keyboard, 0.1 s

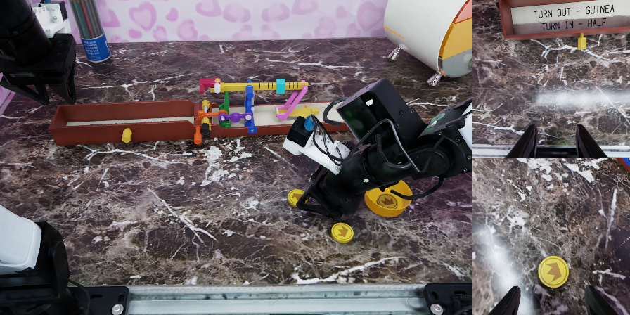R 113 502 408, -53 79 32, 51 0 86, 58. L -272 347 467, 0 98 20, 100 0 0, 37. Camera 540, -2 72 70, 100 2 0

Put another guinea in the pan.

R> a2 f3 w1 L> x1
